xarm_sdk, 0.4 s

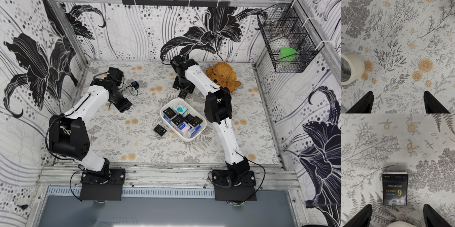R 473 -83 71, 23 -7 -97, -37 -93 -2, 69. L 332 231 140, 32 -8 -94, -73 -66 -19, 68. Camera -191 -4 940, 50 0 -86, 1 -100 1
right.set_servo_cartesian([473.3, -82.7, 71.1, -179.1, -13.9, -21.6])
right.set_gripper_position(643)
left.set_servo_cartesian([331.9, 230.7, 139.9, -168.5, -15.8, -51.2])
left.set_gripper_position(633)

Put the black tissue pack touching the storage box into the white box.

right.set_servo_cartesian([478.1, -81.2, 60.2, -180.3, -15.9, -22.1])
right.set_gripper_position(644)
left.set_servo_cartesian([340.2, 230.3, 139.2, -167.6, -16.9, -49.2])
left.set_gripper_position(638)
